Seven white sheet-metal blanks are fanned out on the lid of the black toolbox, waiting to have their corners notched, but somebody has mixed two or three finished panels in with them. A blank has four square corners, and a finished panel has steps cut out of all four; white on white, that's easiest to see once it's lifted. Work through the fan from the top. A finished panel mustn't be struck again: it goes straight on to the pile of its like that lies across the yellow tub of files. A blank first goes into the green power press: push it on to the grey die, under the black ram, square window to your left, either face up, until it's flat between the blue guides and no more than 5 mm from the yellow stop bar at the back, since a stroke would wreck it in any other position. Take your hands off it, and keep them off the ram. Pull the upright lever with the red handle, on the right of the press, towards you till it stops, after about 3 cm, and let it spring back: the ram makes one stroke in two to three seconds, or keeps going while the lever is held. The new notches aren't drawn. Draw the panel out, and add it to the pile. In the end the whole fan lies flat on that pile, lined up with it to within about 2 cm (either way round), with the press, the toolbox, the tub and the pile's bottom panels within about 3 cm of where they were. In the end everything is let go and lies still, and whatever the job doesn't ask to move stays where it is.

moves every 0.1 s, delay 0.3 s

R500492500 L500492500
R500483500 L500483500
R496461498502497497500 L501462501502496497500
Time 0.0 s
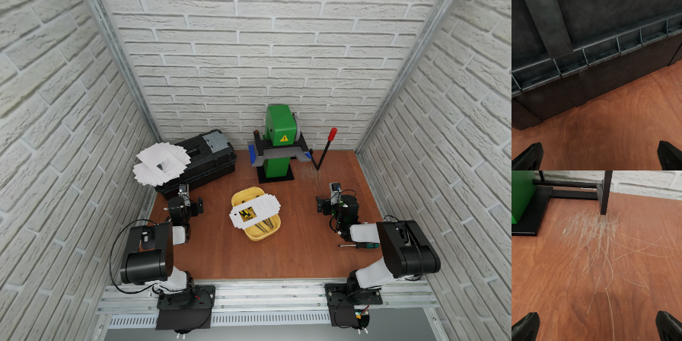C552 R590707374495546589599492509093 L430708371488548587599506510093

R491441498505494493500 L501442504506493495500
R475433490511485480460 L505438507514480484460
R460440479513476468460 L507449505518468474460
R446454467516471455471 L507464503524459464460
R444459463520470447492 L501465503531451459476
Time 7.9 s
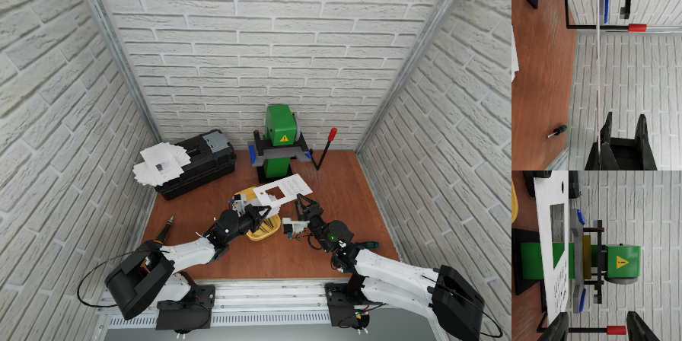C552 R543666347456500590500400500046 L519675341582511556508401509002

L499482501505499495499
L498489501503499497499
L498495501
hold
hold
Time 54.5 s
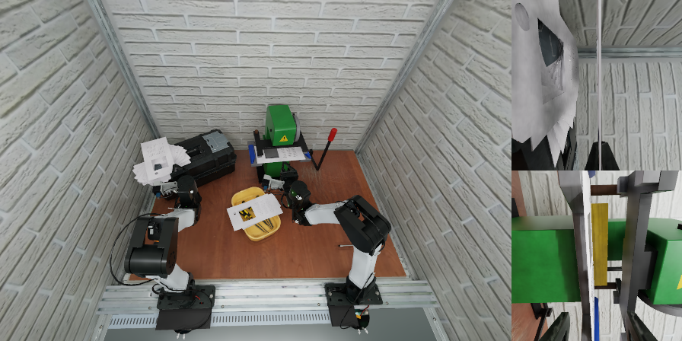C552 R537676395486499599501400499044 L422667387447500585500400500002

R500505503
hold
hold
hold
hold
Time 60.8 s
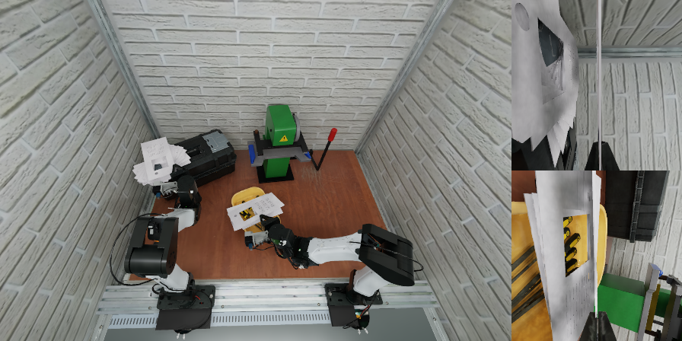C552 R511696344457537582481407532002 L422667387447500585500400500002

R506519497491500494500
R508528495483499489500
R508533493478499487500
R509530492472499485500 L502499498500502500499
R512528490468500483500 L505499496500504500499
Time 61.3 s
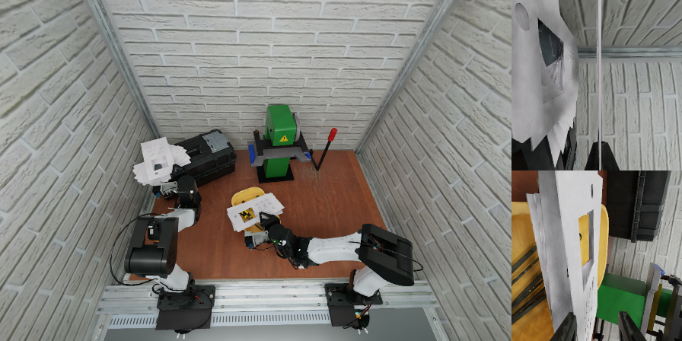C552 R511697343457539581480408534033 L422667387447500585500400500002

R512522490468500484500 L521493483500513500499
R512520490469500485500 L537488469500522500499
R513521489471500485500 L555480453500533500499
R513524490473500485500 L569473447501541500499
R513524490476500486500 L577478445499546501499
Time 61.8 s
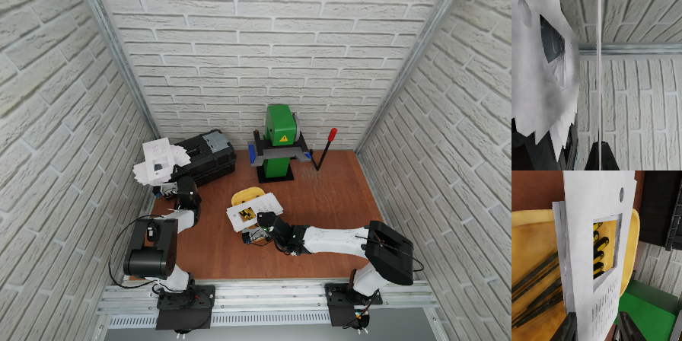C552 R510700344463563568470422555033 L424667385451501587500400501002

R513522492479500488500 L581488444496548502499
R514513489485501491500 L583498445493550504499
R514504486489501493500 L583505444491550505499
R527491482497501497500 L583508443490550505499
R541477481503502501500 L583507442490549505499
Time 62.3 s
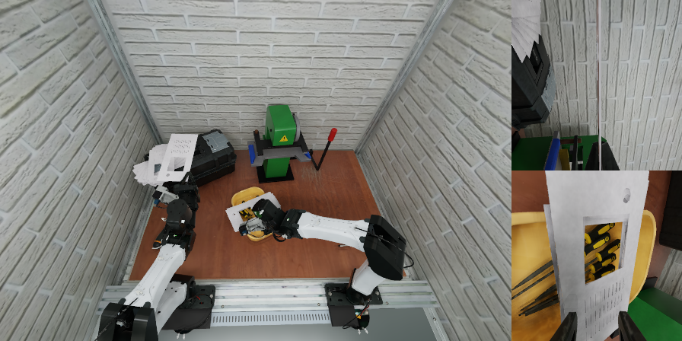C552 R509699346469577555465436569033 L447650363497491600498400491002

R561466485515502508512 L582509452492544504499
R573462493525503512512 L579509461496539503499
R575461501535503515507 L576521479498530502499
R570456509542504517500 L572527493500523501499
R553449514547503519500 L569529502503518499499
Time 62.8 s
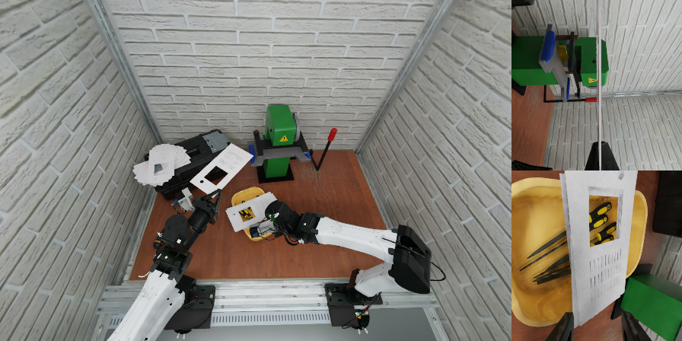C552 R521690340465571561469430564041 L479648342554498584499400498002

R539442516551502521500 L566525505506515496499
R517450520540500516500 L556509504510512493499
R503459521530499511500 L549494503512511490499
R493467515519496507500 L530478502514507488499
R493482508511496504500 L518469501513504488499
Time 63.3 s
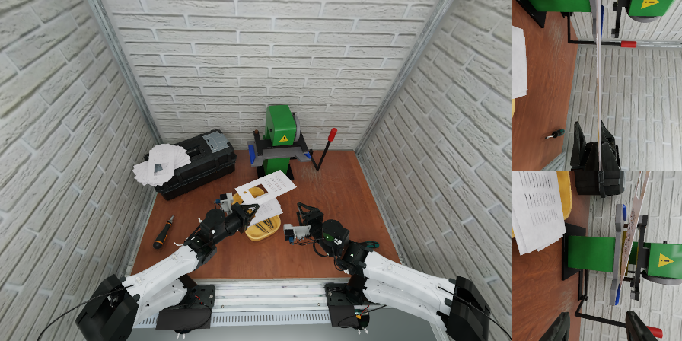C552 R547676344459521589493402520044 L510670340579515560509401512002

R496490501506496502500 L508463499512502489499
R497496500503497501500 L505466498510502491499
R498504500 L503474498508501493499
R498509500498498498500 L502480498506501495499
R498510500497498497500 L501483497506501496499
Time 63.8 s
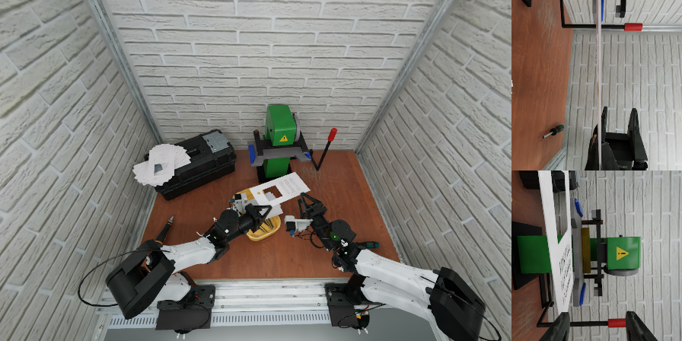C552 R547665349459498591502400498044 L520673341583508555505400507002

R498511500497498497500 L501484498505501496499
R499511500497498497500 L501485498505501496499
R499511500497499497500 L501488498504501497499
R499510500497499498500 L501491498503501498499
R500508500498499498500 L501494498
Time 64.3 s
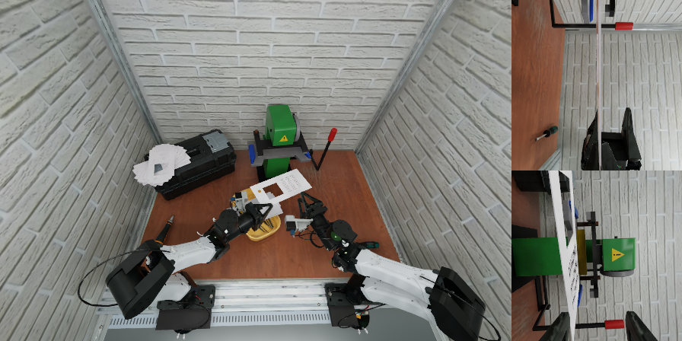C552 R546664349458496591503400497044 L520670342583504555502400504002

R500506500 L500497499
R501503500
hold
hold
hold
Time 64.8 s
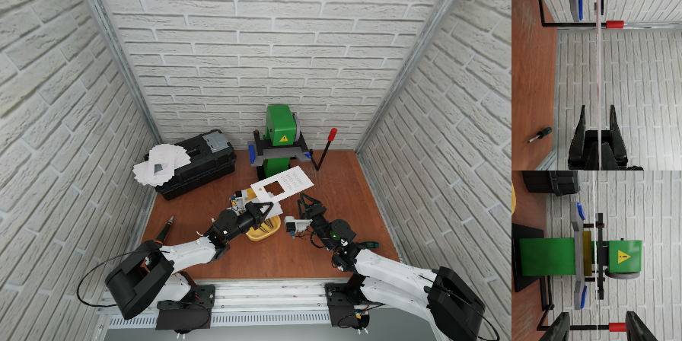C552 R546667349456499590501400499044 L521667341584500555500400501002

hold
R498495504
R495491508501500501500
R490489517
R486485524503500502500
R486480522504500504500
R489477516506499505500
R494479508506499505460
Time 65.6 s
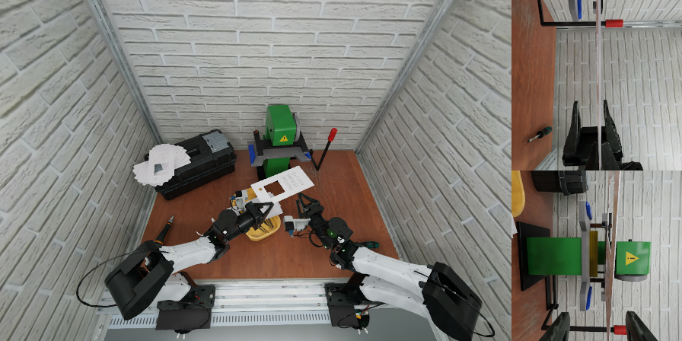C552 R545670352457503590498400503044 L521667341584500555500400500002

R497484504505499504460
R498487502504499503475
R498493502 L500496500
R498494502 L500497500501500499515
R498495501 L499498500501500499515
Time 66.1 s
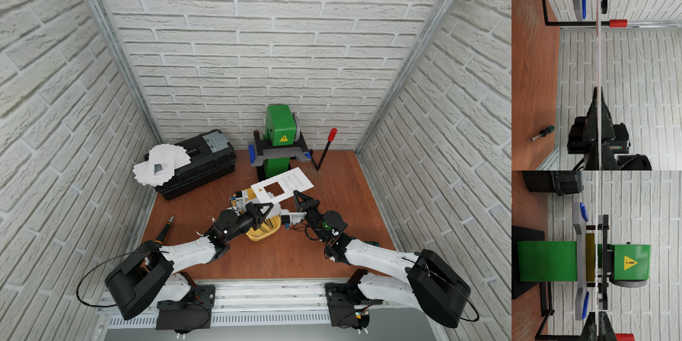C552 R543668356456501590500400501002 L521668341584502555501400502002

R498495501 L499499500501500499511
R498494501 L500502499
R498494501 L500503499
R498494501 L500503499
R498494501 L498501499499500501534
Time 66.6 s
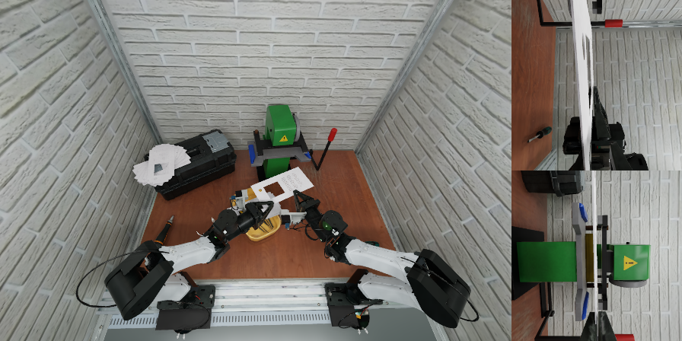C552 R542668356456501590500400501002 L521666341584500555500400500016

R498495501 L497500498499500501534
R499494501 L490499493498500502518
R499491501 L485502490497500503500
R503497503501506502499 L471506487497497504500
R508507504499511501499 L459513487497495505500
R517521515498524500499 L446524508498484508500
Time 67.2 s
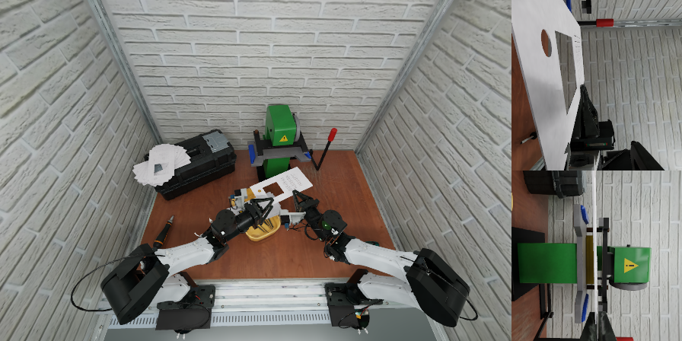C552 R541667356455500589499400500002 L520662340584496554497400497049

R523531524497534499499 L440530528500475510500
R522527536498532499499 L435540547500466514480
R518505543503525503499 L431551555498461516480
R513484542508515507499 L423547553498458517489
R509479539509508508499 L416541547500456516500
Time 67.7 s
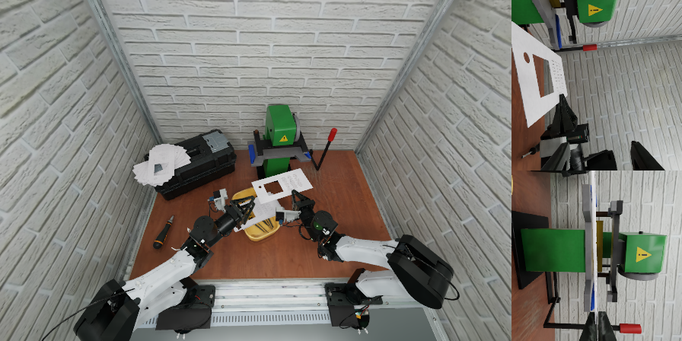C552 R543676361471506596496400504002 L501658341574490567498401488045

R506485524507504506499 L411534538500456516500
R501490512504501504499 L408532533499455516500
R498492503503499503499 L406530524497455517500
R498493501503499503499 L405528516496456517500
R498494500503499503499 L407526508494457516500
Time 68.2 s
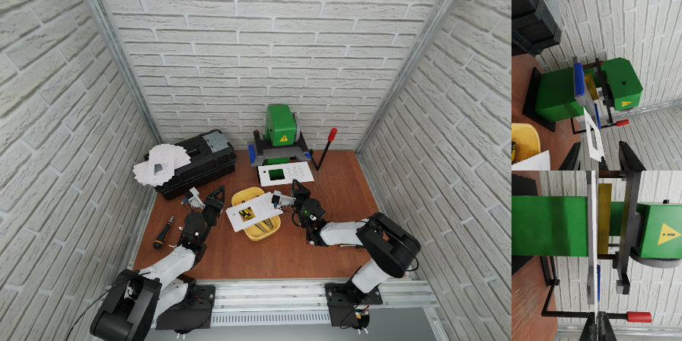C552 R547677376489502599498400502002 L471669360531496595521403489030

R499494500503499503499 L409526505492459514500
R499494500502499503499 L427524508491468511500
R499495500502499502499 L444519513492476508500
R499497500 L467513513494486505500
R500497500 L482513509494492503500
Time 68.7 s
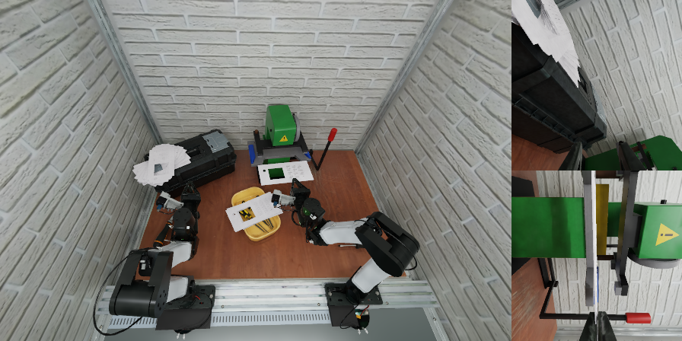C552 R546676376488501599499400501002 L436674368479496598540408505030

L490515503494495501500
L493518501493496500500
L494520500492496500500
L494520500492497500500
L494520500492497500500
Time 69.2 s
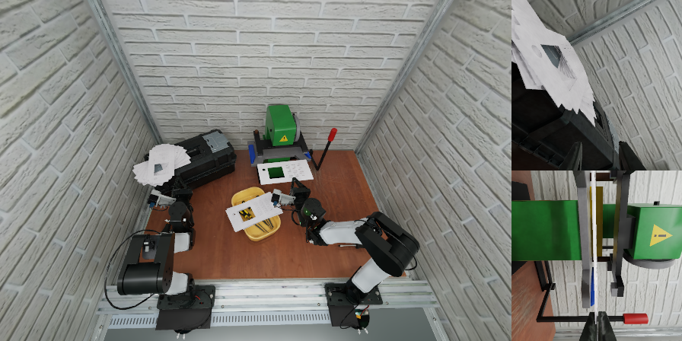C552 R546675376487499599500400499002 L426673372466494594544411510030

L495520500492497500500
L495519500492497500500
L497516500493498500500
L498511500495499500500
L499507500497500499500
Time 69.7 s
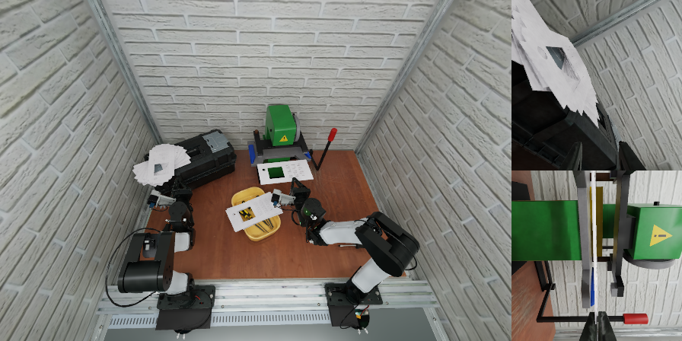C552 R546675376487499599500400499002 L425674372464496593544411513030

L499504500
hold
hold
hold
L501499500
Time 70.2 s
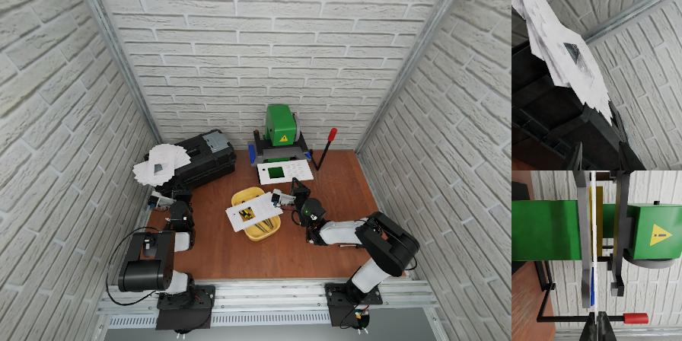C552 R546675376487499599500400499002 L424678371463501593543412518030

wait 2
R499502505 L500499504503501494500
R499503510499500499499 L500499508505501488500
R497503524 L496498518511502476500
R495504536 L493495526516502465500
R493507544 L491496530516502465500
R492511545 L492495530514502468500
